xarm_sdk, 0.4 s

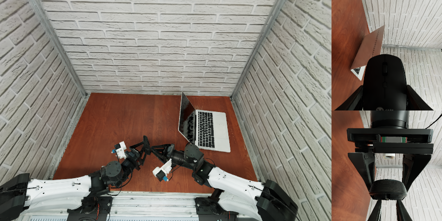R 186 -1 221, 35 93 -8, 6 6 100, 20. L 201 43 215, 82 -57 -5, 8 2 100, 58. Camera -122 -45 882, 63 -1 -78, 1 -100 2
right.set_servo_cartesian([186.3, -1.2, 220.6, 94.5, -2.2, 159.4])
right.set_gripper_position(192)
left.set_servo_cartesian([200.8, 42.5, 215.2, 93.1, 3.7, 55.4])
left.set_gripper_position(558)

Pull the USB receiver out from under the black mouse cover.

right.set_servo_cartesian([181.2, 4.1, 208.1, 93.7, -3.7, 156.5])
right.set_gripper_position(203)
left.set_servo_cartesian([200.1, 41.8, 214.7, 93.2, 3.7, 55.1])
left.set_gripper_position(488)
